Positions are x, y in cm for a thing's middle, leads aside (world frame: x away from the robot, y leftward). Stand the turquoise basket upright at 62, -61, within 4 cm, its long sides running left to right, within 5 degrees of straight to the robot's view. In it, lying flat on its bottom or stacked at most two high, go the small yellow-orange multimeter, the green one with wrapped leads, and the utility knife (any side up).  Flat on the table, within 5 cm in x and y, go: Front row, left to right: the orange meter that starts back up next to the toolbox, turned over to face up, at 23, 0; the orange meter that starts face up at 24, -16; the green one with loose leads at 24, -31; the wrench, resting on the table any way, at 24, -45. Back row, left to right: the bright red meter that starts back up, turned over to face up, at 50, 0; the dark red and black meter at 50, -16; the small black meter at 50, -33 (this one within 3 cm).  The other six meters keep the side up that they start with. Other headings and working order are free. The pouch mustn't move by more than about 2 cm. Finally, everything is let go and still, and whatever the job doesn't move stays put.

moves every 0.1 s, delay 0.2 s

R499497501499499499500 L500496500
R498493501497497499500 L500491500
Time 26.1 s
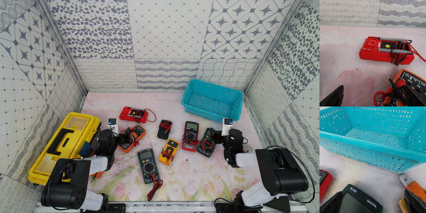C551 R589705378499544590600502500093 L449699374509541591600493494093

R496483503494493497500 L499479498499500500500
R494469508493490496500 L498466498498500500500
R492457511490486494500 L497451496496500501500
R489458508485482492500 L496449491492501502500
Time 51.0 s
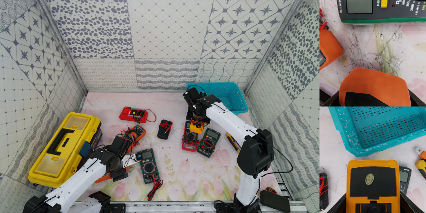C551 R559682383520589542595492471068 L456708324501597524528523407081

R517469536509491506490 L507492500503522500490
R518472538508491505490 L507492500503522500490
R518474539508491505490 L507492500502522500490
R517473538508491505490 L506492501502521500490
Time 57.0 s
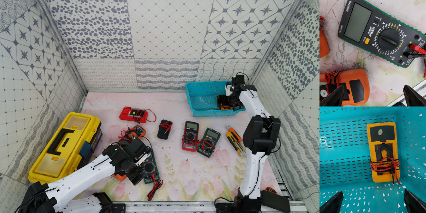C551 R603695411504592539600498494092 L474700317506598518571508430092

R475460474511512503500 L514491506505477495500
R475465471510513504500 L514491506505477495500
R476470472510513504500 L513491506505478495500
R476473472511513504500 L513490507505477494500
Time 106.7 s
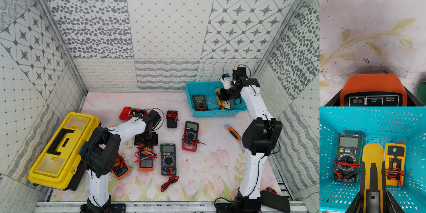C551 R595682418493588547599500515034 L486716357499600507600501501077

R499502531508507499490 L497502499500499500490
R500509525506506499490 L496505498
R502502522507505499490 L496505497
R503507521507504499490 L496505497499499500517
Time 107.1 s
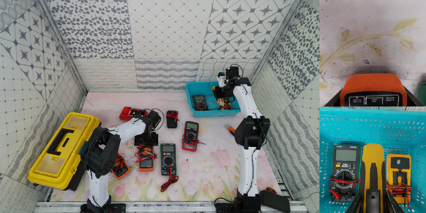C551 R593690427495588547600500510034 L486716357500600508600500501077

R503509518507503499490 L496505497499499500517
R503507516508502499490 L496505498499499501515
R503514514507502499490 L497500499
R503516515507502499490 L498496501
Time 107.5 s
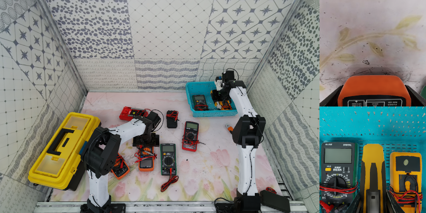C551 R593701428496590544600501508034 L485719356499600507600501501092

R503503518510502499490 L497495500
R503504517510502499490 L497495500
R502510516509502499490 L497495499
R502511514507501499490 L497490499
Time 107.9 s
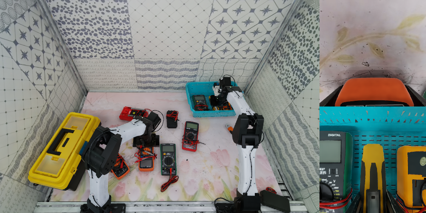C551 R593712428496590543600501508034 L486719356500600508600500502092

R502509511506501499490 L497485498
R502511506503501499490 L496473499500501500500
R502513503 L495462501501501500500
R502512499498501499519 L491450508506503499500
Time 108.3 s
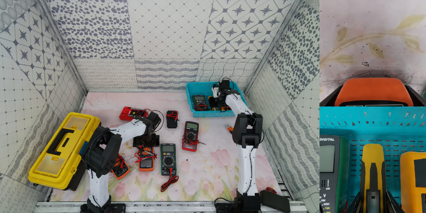C551 R593715431496587549600500508034 L486719356499600507600501502092

R502511497497501499519 L487442515511504499500
R502510496497501499517 L479444524517507499500
R502504499 L473449532521509499500
R502500501 L474462529518508500500
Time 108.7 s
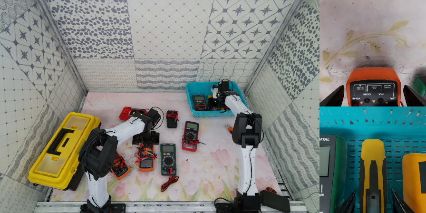C551 R593718431496588547600501508051 L485709358501599512600499499092

R502500501 L472470532519509501500
R502500501 L473474535521510501500
R502500501 L478476529518509500500
R502495501 L480476532519508499460
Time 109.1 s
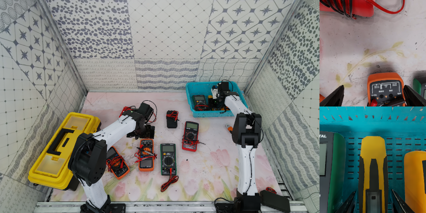C551 R593718431496588547600501508051 L478703366503596527600499492092

R502491501 L485478535519508499460
R502480500 L488485532516507499460
R502468500 L490490528513505499460
R502454499 L495491521510504499465
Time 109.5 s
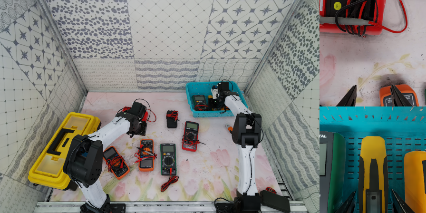C551 R593718430496588547600500508051 L473702374505592538599500487044

R503441502 L497494515507504499484
R503445502503501500500 L497495511505503500500
R505445494502500500500 L496495509503502500500
R508447486501499500500 L495495506
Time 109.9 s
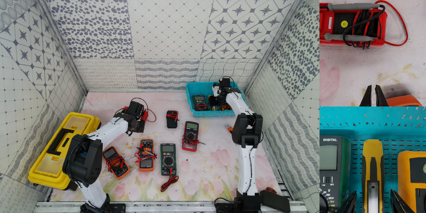C551 R593708430496589546600500507051 L473702378507589544599500484009

R509456484 L495493506
R512447479503497499500 L495492506
R516438476505495499500 L494492506
R518440475505495499500 L494492506
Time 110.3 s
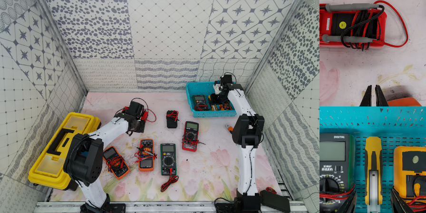C551 R593704425496591541600500508051 L473703378507589544599500484009

R520445473505494499500 L495492506
R519455468504492500500 L495492506
R517464465502491500500 L495492505
R518465464503491500500 L495492505
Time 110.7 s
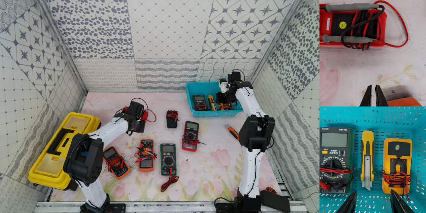C551 R598693416496592540599500512051 L473703378507589544599500484009

R519465464504490500500 L495492505
R517466465504490500500 L495492505
R517471466505490500500 L495492505
R517477465505490499500 L495492505
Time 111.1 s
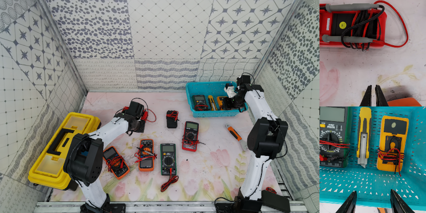C551 R605691403493593535598501518051 L473703378507589544599500484009

R515482465504490499500 L497492504
R517485469505490499500 L499492503
R517488472507489499500 L501492503
R516491473507490499500 L501492503
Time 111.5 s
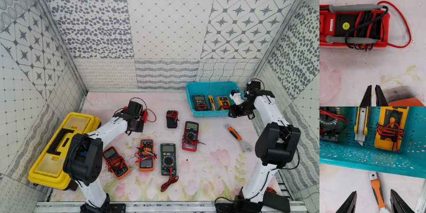C551 R609691391490595530597502523051 L472703379507589544599501483009

R516495474507490499500 L501492503
R515497477507490499500 L500492503
R515499478507490498500 L500492503
R515501478507490498500 L500492503
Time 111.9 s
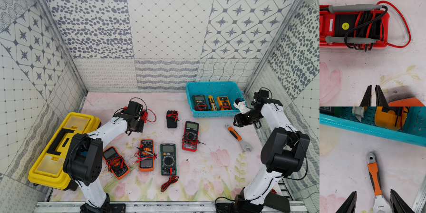C551 R615696378487596526595504530051 L472703379507589544599501483009

R515502479508490498500 L500492503
R514500483508491498500 L500492503
R512499490508492498500 L500492503
R509498496509493498500 L501493503
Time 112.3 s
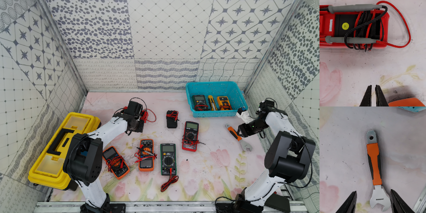C551 R619704367486596523593505536051 L472703379507589544598501483009

R507497500509494498500 L501494502
R506495501508495498500 L500495501
R505492505508496498500 L500497500
R504491508508496499500 L500497500
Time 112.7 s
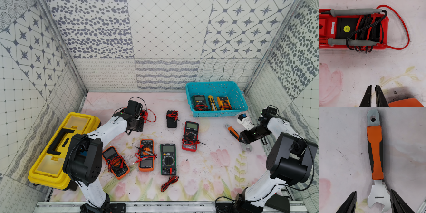C551 R620709363485596522592505540051 L472702379507589545599501483009

R503492508508497499500 L500497500
R503494508507498500500 L500497500
R503493506506498500500 L500498500
R503493507506499500500
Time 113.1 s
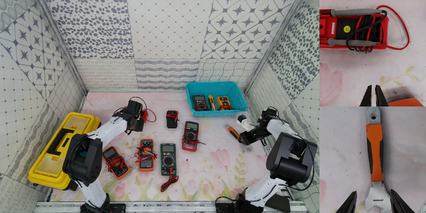C551 R621711363486596524591503542051 L472702379507589545599501483009

R502495508506499500500
R502495507505499500500
R502493506505499500500
R502492506504499501500
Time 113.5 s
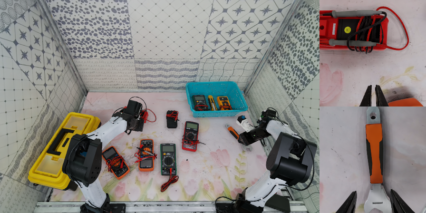C551 R621711364486596525591502542051 L472701380507589546599501483009

R501492505504499501500
R501492505504499501500
R501492505504499501500
R501492505504499501500
R501492505504499501500
R501492505504499501500
R502493505503499501500
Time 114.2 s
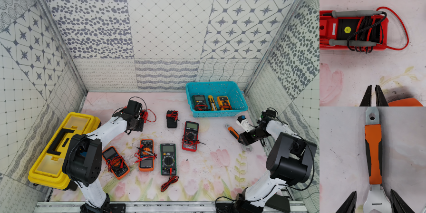C551 R621711364486596526591502542051 L472701380507589546599501483009

R502493504503499500500
R502493504
R502494504
R502494504
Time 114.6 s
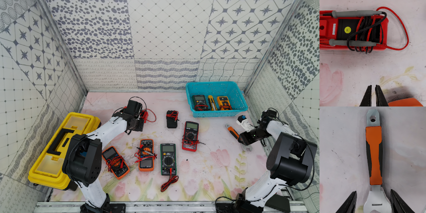C551 R621711364485595527590502543051 L472701380507589546599501483009

R502494504
R502494503
R502494503
R502494503
R502494503
R502494503
R502494503
R502494505 L501503502
R502494506 L502506504
R501495509502498499500 L504515509
R501498511 L506525513
R499504512500497500500 L508536517
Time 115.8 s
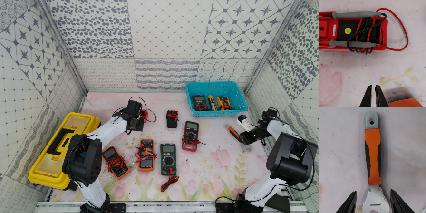C551 R621710366485595529590501543051 L472701380508588547599500483009

R497512512499497501500 L509543520
R496521509498498501500 L510538522
R493525508 L511530525
R493523507 L511520527
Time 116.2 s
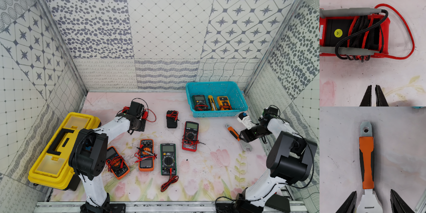C551 R622711369485594530590500544051 L474711385507589545599501483009

R493522506 L510515527
R493522502 L511513525
R492522500497500501500 L512513522
R492520498496500501500 L513515520497500501500
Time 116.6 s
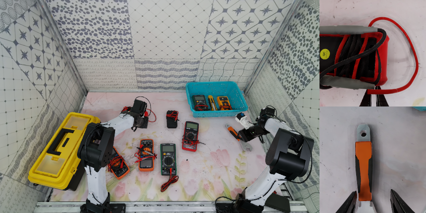C551 R622714372486594531589498546051 L478712394509587548598499482009

R493518497496500502500 L513517519496499502500
R494516496496501502460 L511518519496499502500
R494515496496501501460 L509519520496499502500
R496514496496501501468 L506520520496499502500
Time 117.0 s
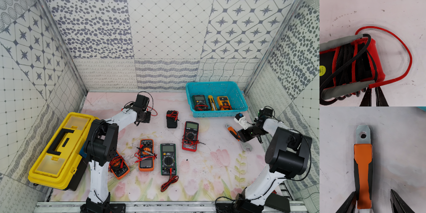C551 R621716373485594531588499547033 L481711402510587549598499482009

R496514495496501501480 L503520520495499503500
R495513495496501501480 L499521520495499503500
R495514495496501501480 L497521519495499503500
R495514495496501501490 L492522517495499503500
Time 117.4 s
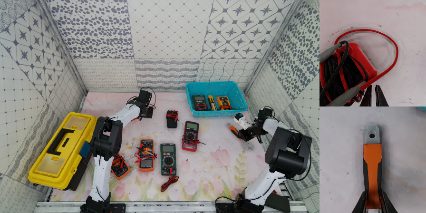C551 R621716373485594532588499547021 L484711410511586549598498482009

R495514495496501501490 L488522517495499503500
R495508496497501501490 L487523512495499503500
R494502497 L487523508495499503500
R489491495499500501490 L489524502494499503500
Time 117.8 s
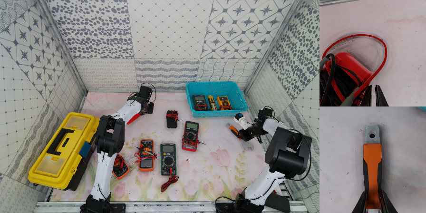C551 R621716373485594532588499547021 L484710417511586550598498482009

R484480492500498500490 L490525499494499504500
R475471486499495500490 L491525498494499504500
R469464481500492500490 L491525497495499504500
R473465483501493500490 L491525497495499504500
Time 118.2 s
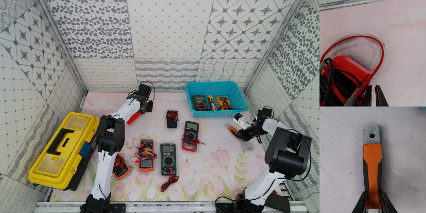C551 R618714371483594530587500548021 L483710418511586550598497482008

R470470480501491500490 L490523496495499504500
R466476477500489500490 L490521495495499504500
R462478475499487500490 L490519494495499504500
R460476474500486500490 L490512490495499503500
